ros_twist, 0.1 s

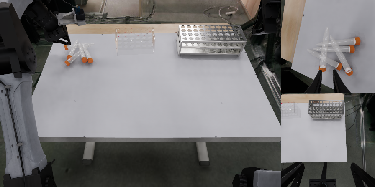R 275 -273 313, 48 -1 -88, -1 -100 0, 95. L 534 282 78, 28 -23 -93, -93 -32 -20, 23. Camera -60 9 559, 59 0 -81, 0 -100 0

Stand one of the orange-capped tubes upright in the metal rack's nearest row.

right_twist: {linear: {x: 0.000, y: 0.000, z: 0.000}, angular: {x: 0.00, y: 0.00, z: 0.00}}
right_gripper: {position: 0.095}
left_twist: {linear: {x: -0.043, y: -0.043, z: -0.021}, angular: {x: 0.20, y: 0.28, z: 0.56}}
left_gripper: {position: 0.023}
